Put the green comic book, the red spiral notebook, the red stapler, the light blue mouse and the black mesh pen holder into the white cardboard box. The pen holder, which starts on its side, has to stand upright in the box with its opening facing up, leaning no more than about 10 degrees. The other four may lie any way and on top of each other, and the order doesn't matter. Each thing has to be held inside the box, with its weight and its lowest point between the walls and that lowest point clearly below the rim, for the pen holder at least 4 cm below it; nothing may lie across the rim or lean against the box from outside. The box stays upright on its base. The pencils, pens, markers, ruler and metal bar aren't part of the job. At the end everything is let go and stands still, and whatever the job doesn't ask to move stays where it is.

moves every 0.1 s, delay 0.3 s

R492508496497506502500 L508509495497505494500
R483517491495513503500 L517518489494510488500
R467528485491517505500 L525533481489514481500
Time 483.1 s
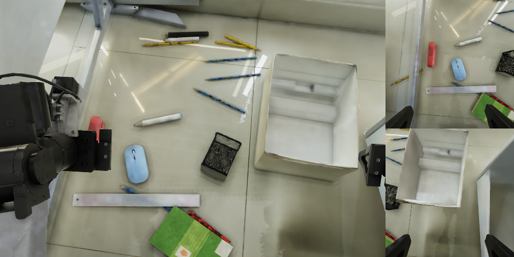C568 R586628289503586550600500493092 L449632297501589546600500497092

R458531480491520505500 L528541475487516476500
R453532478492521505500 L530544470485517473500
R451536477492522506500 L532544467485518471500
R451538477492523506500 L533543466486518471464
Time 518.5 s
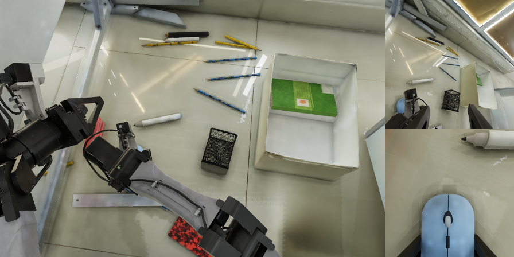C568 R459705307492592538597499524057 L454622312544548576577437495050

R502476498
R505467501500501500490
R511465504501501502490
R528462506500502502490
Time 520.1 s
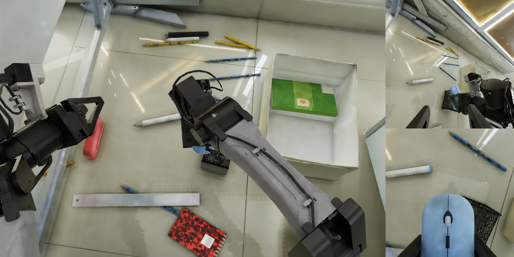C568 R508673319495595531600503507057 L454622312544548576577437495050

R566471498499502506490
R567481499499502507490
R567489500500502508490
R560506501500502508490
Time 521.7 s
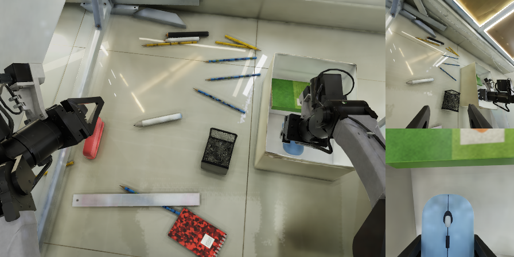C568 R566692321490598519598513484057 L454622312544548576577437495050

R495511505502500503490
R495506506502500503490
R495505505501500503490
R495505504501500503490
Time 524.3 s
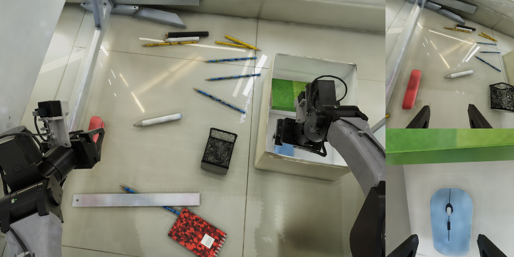C568 R564697321487598517597516484073 L442659312523560577595470494050

R487418463510480497500 L468534511508503523500
R473433458510478496500 L473528511507502520500
R461445454510477496500 L476524511507502517500
R450462449510475496518 L484525511504501512500
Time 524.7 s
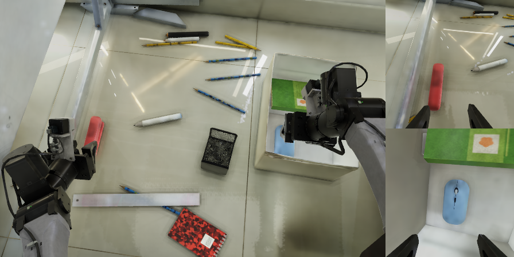C568 R564676318486596524599515497073 L433676312511560579599493492050

R449477444509476495518 L491529510502501507500
R451495445508477495510 L495519509501501505500
R453504450509477496500 L497508507502501505500
R455513458511478497500 L496497506504501505500
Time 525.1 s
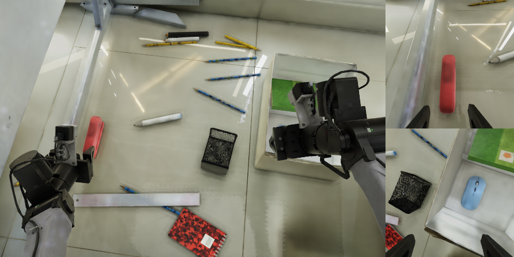C568 R551660306481593532597513521086 L428688313507561579600502490050

R454516466513479499500 L497497505503501505500
R453519471515480501500 L498498504502501504500
R452520474516480502500 L499500503502501504500
R452521475516481504500 L499500503501501503500
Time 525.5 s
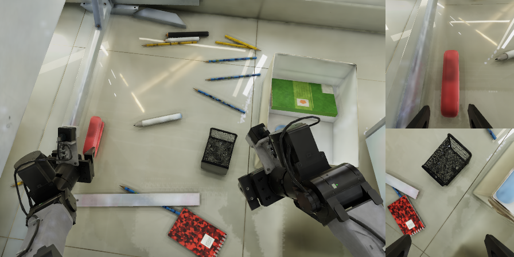C568 R533666286474593526587511547091 L427691314506561579600503491050

R450521477516482506500 L500501502
R452521479515484507500 L501502501
R453521481514485507500 L502502500
R459520486513487507500
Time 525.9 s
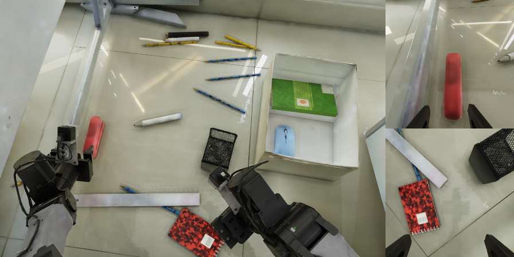C568 R519679270468592523571507570091 L426690315504560580599506491050

R464523489511489506500
R478523497508495503500
R487522503506498501500
R491510509506501502500
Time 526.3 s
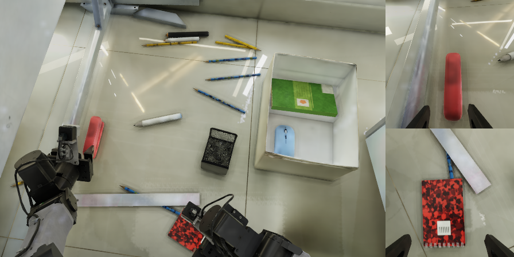C568 R507691259461590521555504583091 L426691315504560580599506490050

R493501510506501502500
R493494509506501503500
R494493508506501502500
R496494507505501501500
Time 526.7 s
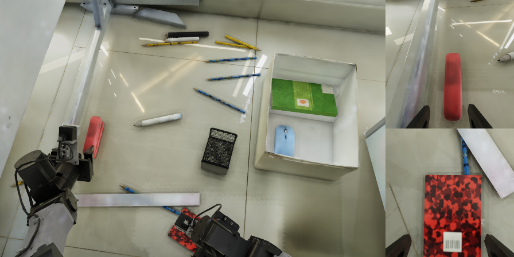C568 R504700256462590519552504586091 L426691315504560580599506490050

R497495507505501501500
R497495506504501501500
R497496504503501501500
R498497502
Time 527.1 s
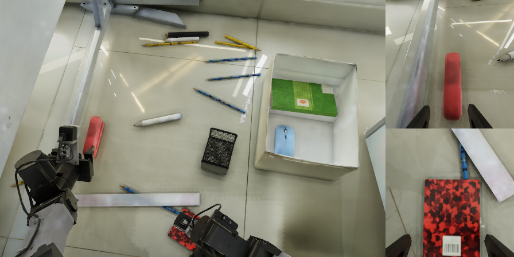C568 R503699257460589521552502586091 L426691315504560580599506490050

R499497501
R499497501
R499498500
R499498500
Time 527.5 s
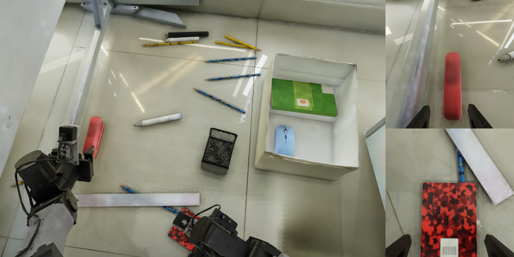C568 R503699258460589524552500585091 L426691315504560580599506490050

R499498500
R499498500
R499498500
R499498500
R499498500
R499498500
hold
R497502502499500499500 L501507504498501499500
R495505504498500498500 L502515507496502498500
R494509504497500497500 L502519510495502497500
R495513504497500495500 L500513514497502498500
R497515502497500495500 L496503518499502500500
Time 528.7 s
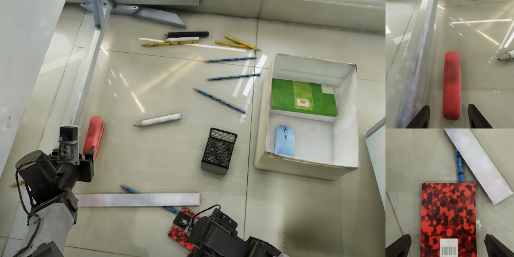C568 R503699259460589524553500585091 L427693315505562579599505489050

R498514502497500495500 L495499519501502501500
R498513502497500496500 L495497517501501501500
R498512502497500496500 L496499514
R498511502498500497500 L495495513
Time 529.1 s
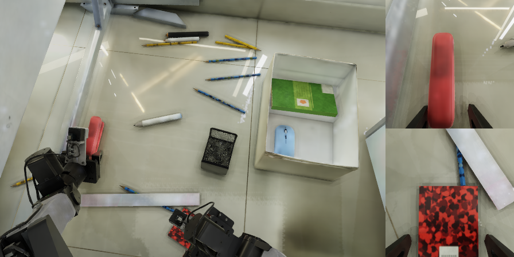C568 R502701259463590523553500585091 L429702315510568573599499487050

R499510501498500497500 L493492512503500502500
R499508501498500498500 L492488513504500502500
R499506501 L492488513504500502500
R498505502 L493489512504500502500
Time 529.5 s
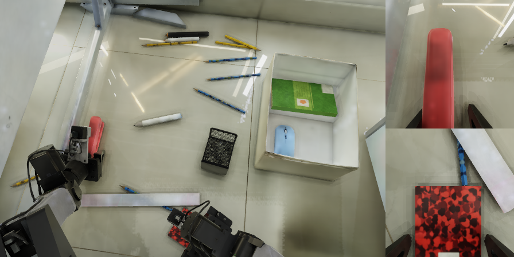C568 R501704260466592521553500585091 L430705316512569571599497486050

R498504502 L494490511503500502500
R498505502 L495491508
R499505501 L496494505
R500505501 L496496503
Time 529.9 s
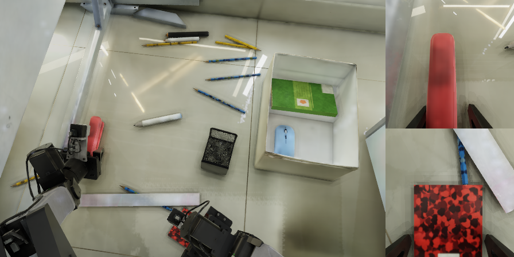C568 R501704260466592521553500585091 L429703318511569572599498486050

R500502500 L496496503
L497496503
L497497502
L497498502
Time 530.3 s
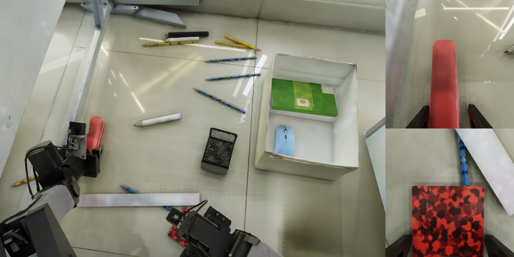C568 R501705260468592520553500585091 L429702319512568572599498485050

L498498501
L498498501
L498499501
L498499501
L498499501
L498499501
L499498501
L499498501
L499498501
L499499501
R500500500500500500460 L499499501501500500460
R500501500500500499460 L499498501501500500460
R500500500500500500460 L499499501501500500469
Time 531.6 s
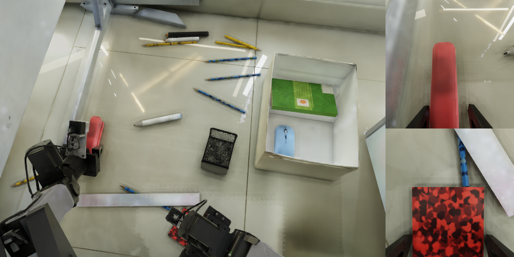C568 R501705260467592520553500585091 L429702319512568573599498485050

R501500500500500500460 L499499501501500500470
R501500500500500500460 L499499501501500500470
L499499501501500501470
R505491496499500497490 L498499501
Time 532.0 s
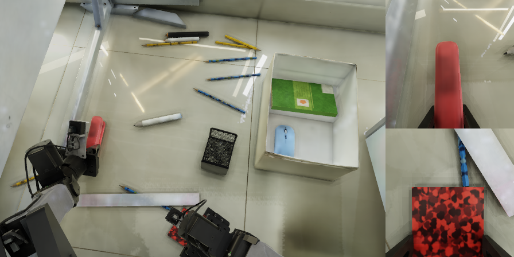C568 R501705260467592520553500585080 L429702319512568573599499485030

R509481493497499495490 L498499501
R515468500497499495490 L499499501
R519458507498499496490
R527450519499500497490
R535447528499502497490
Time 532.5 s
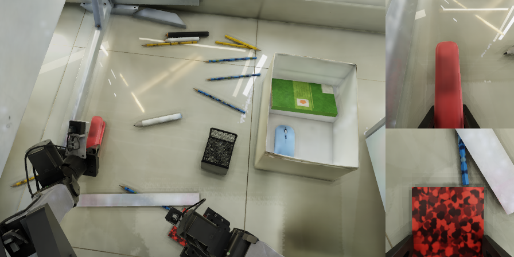C568 R501704260470593519553500585080 L429702319512568573599499485030

R541447534499502496490
R543447534499502497490
R545449534499501497490
R545451533499501498490
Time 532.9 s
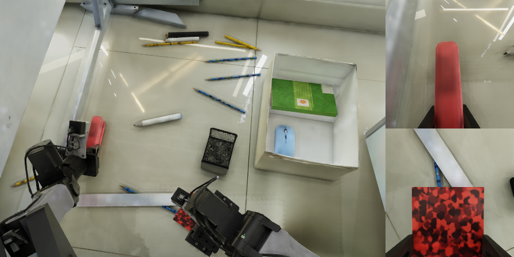C568 R506688270470593522557499582080 L429702319512568573599499485030

R546454533499501499490
R545458534499501499490
R548470536498501500490
R549481538497501500490
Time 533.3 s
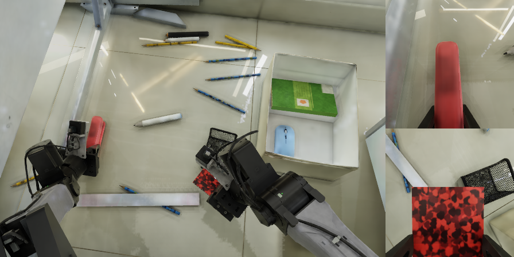C568 R519671288472592528564496577080 L429702319512568573599499485030

R553491538496501501490
R552495539496501502490
R553498540497501503490
R552501540498501504490
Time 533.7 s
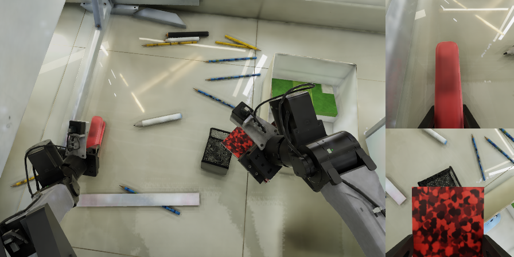C568 R535659305474590534570494571080 L429702319512568573599499485030

R552505541498502504490
R551508542498502504490
R545515543499502504490
R540521541499502504490
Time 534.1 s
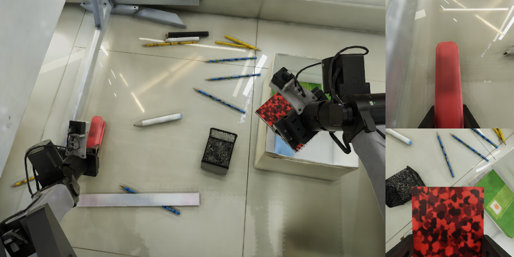C568 R555659323475590536576495565080 L429702319512568573599499485030

R527530537498502503490
R518533537499501502490
R507535532
R502533530
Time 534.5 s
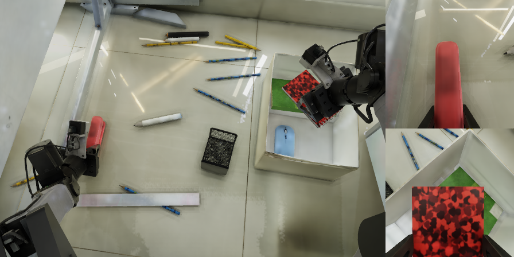C568 R573665339477590537581496559080 L429702319512568573599499485030

R500529520503499501490
R499526514504499501490
R497522505502499501490
R496525498499499502490
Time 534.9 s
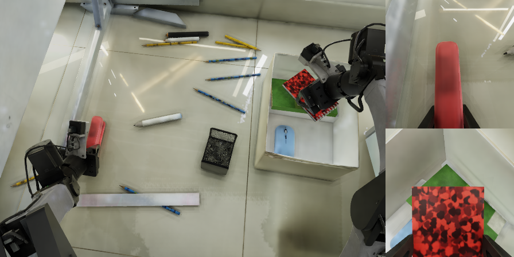C568 R576676347477591534581499558080 L429702319512568573599499485030

R497518497
R497512498
R497508499
R496508498
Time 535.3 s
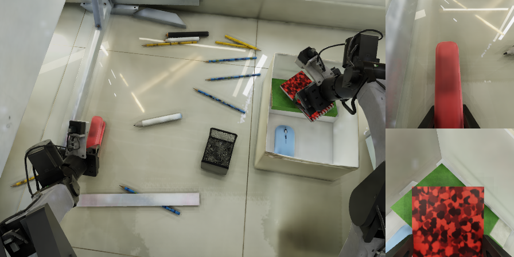C568 R576683349477591536582498558080 L429702319512568573599499485030

R497508497
R496508497
R497506497
R497504498
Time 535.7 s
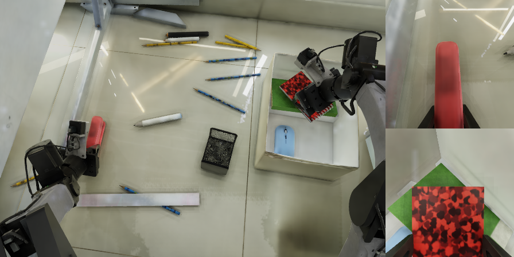C568 R576684350477590536582498558080 L429702319512568573599499485030

R498503499
R499502499
hold
hold
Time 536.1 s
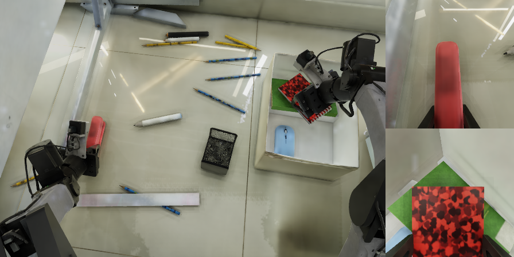C568 R575686349476590535581499558080 L429702319512568573599499485030

hold
hold
R500500500500500500514 L500491498499500499490
R500500500500500500512 L501483495497499498490
R500500500500500500511 L507473497496500498490
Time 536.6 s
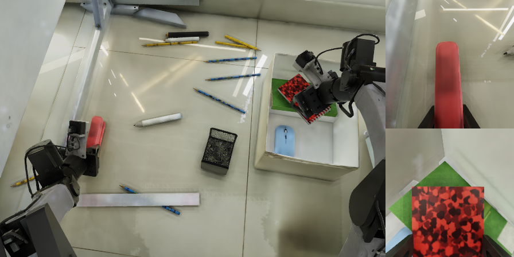C568 R575686349475590535581500559080 L429702319512568573599499485030

L513465499497500498490
R499492495497500500500 L529465503496503497490
R499483491495500501500 L546473502493505494490
R499465487496499501500 L568481501489508491490
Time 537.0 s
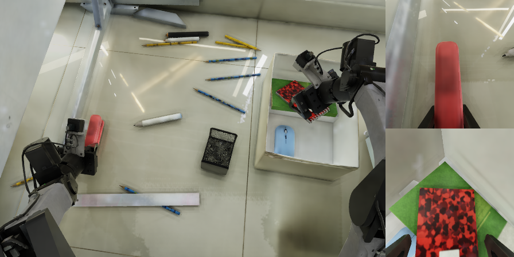C568 R575686349475590535581500559091 L428698320510568573599500486030

R499451484496499502500 L577483499487509489490
R500442471497498503500 L580480500487508490490
R502435458498498504500 L579478500488508490490
R505431443499498505500 L578479499488507491490
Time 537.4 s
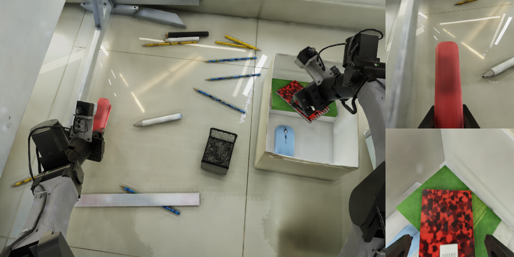C568 R575681349475590535581500559091 L439686327514566573597505477030

R506421437502498506500 L576481497488507492490
R504422432503497506500 L575483496487507492490
R502432429501497506500 L575488495486507493490
R499446431500497506500 L574495495484507494490
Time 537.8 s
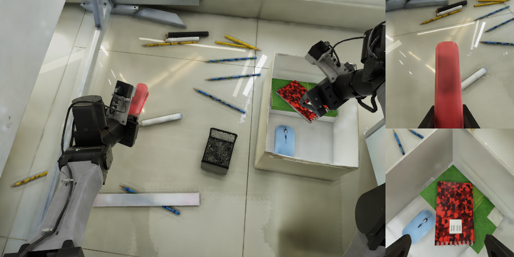C568 R577666342471589534580503560091 L463676333526567569593502464030

R499454435499498506500 L574500493483507495490
R499461446500499505500 L573500492483507496490
R499466456501500503500 L573498492484507497490
R496476467 L572498492485507497490
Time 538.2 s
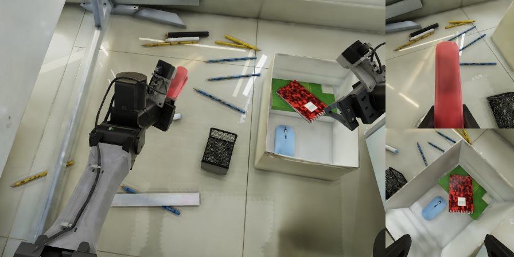C568 R581646326467585540579502561091 L488665339537566566588499452030

R494483476 L572499491485507498490
R493488481 L572503489485507498490
R494490483 L573505488485507499490
R495490484 L573509487486507499490
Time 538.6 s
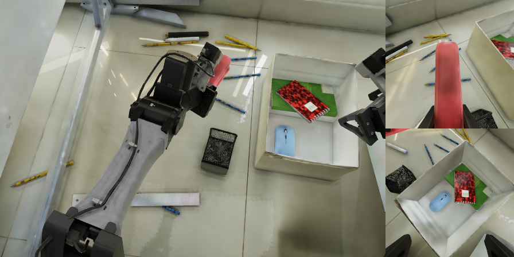C568 R582638317465584542579502561091 L512658343546566560581495442030

R495490484 L574512486487507499490
R496490486 L573519484488507499490
R497493490 L574524483489508499490
R499497495 L570532482489507499490
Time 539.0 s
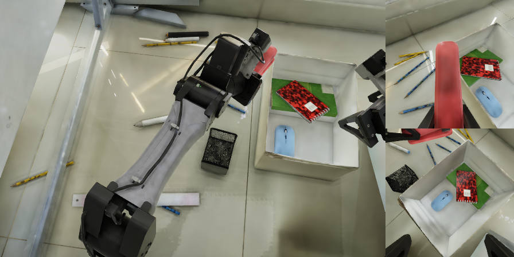C568 R582638316465584541579503561091 L538653347555564554574492433030

L566536481490507499490
L557542480490506500490
R501501502 L551543480491505499490
R500501502 L541542482492504499490
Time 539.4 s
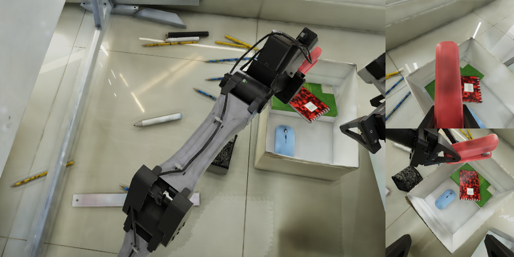C568 R581635313464584541579504561091 L562655347563561548566490426030

R501501502 L536540484494504498490
R501501502 L525536487495502498490
R501501502 L516533488495501498490
R500501502 L509533486493500500490
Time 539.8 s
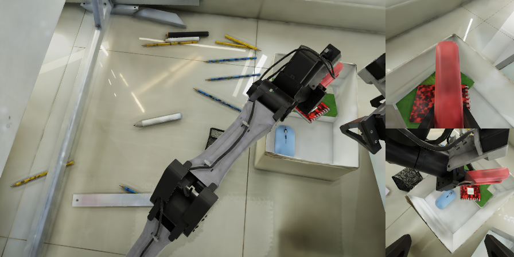C568 R581635312464584541579504561091 L577667345566561543561489422030

R500501502 L504539483491500502490
R501501502 L504532483490500502490
L504526483491500502490
L504519484491500501490
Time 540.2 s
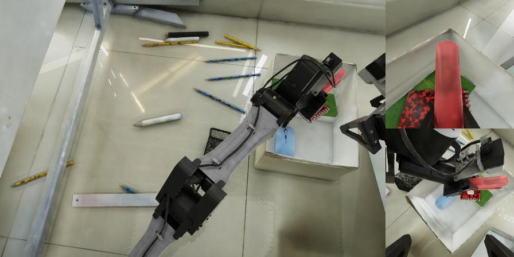C568 R581635312464584541579504561091 L580673346568559543560489421030

L504520484491500502490
L504521483491500502490
L503521483491500502490
L503521484491500503490
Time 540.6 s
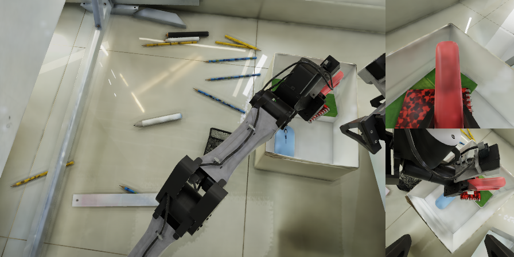C568 R581635312464584541579504561091 L580675346568560543560489421030

L502516487493500502490
L501510492496500502490
L498508496497500502490
L497507498
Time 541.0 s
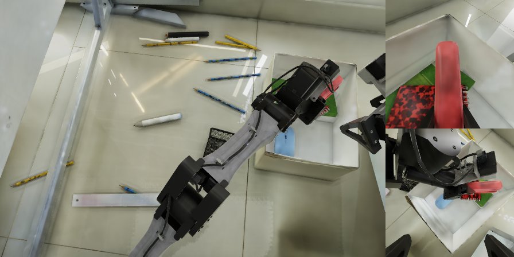C568 R581635312464584541579504561091 L581678343567562541560486422030

L497505499
L498504499
L499503500
hold
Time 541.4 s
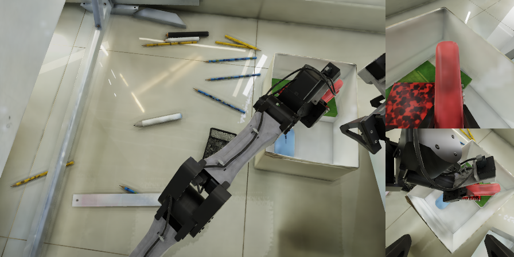C568 R581635312464584541579504561091 L581679342567563539561485422030

hold
hold
hold
hold
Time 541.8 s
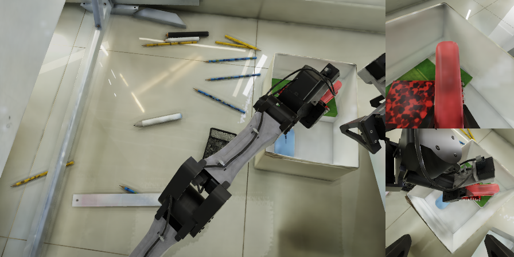C568 R581635313464584540579504561091 L581680341566564539561484422030

hold
L500499501500500500520
L499499501500500499520
L499499501500500499518
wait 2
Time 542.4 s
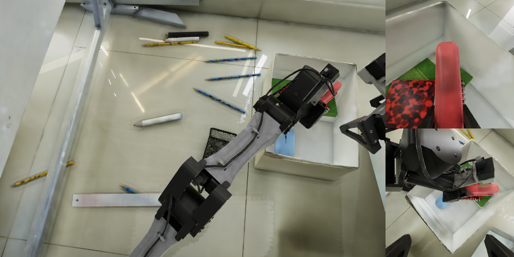C568 R581635313464584540579505561091 L581680341566564539561484422031

hold
L498491498499500501500
L496482496497500503500
L492469495497499504500
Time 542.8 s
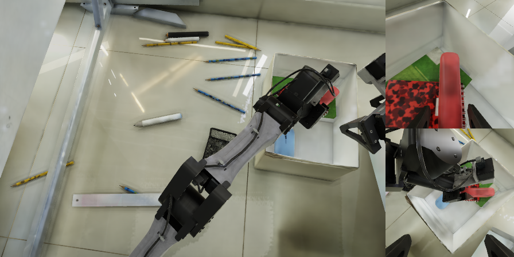C568 R581635313464584540579505561091 L581681341566564538561484422049

L488457495497498503500
L472461489495494506500
L455464483492490509500
L436460477491486511500
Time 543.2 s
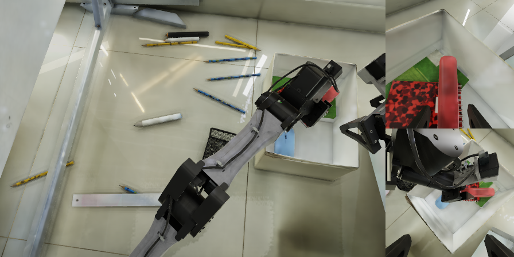C568 R581635313464584540579505561091 L581675341566565538561484422049

L423449476493483511500
L415453475493482510540
L414464474493481510540
L414484470491480512524
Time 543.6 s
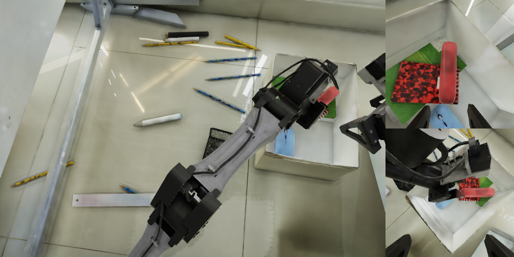C568 R581635313464584540579505561091 L571671335558574535566482427049

L416496468491480513500
L419506466491480513500
L421509466492480512500
L430517467494480512500
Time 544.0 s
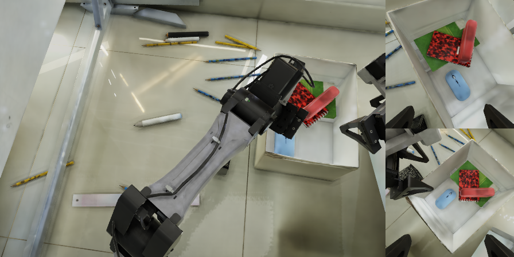C568 R581635313464584540579505561091 L548662326546581537578483440090

L439524468495481512500
L454529473496484511500
L465529480498487509500
L478524490501491506500
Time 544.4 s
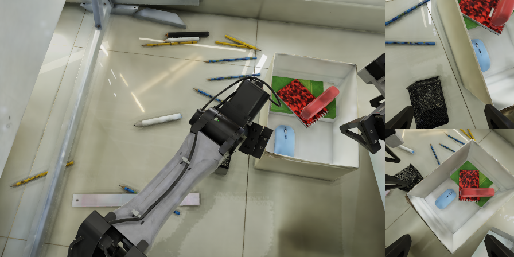C568 R581635313464584540579505561091 L529668316532588534587487453091

L485519495502495504500
L492504501504497502500
L495495503505497501500
L495490504505497501500
